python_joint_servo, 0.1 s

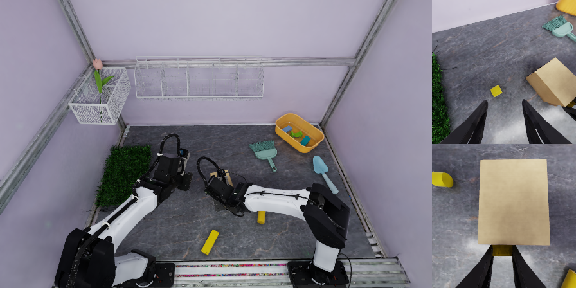R joints 60 106 70 -32 20 42, 264 24 60, 48 13 -87, 22 -97 -2, 29. L joints -20 72 45 -19 0 0, 332 180 137, 65 -24 -72, -35 -94 -1, 53. Camera -126 59 878, 64 -1 -77, -1 -100 0
right.servo_j([1.042, 1.857, 1.229, -0.551, 0.355, 0.730])
right.gripper.move(0.029)
left.servo_j([-0.347, 1.257, 0.788, -0.329, -0.007, 0.005])
left.gripper.move(0.053)

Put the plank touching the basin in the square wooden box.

right.servo_j([1.040, 1.892, 1.251, -0.537, 0.349, 0.719])
right.gripper.move(0.017)
left.gripper.move(0.055)
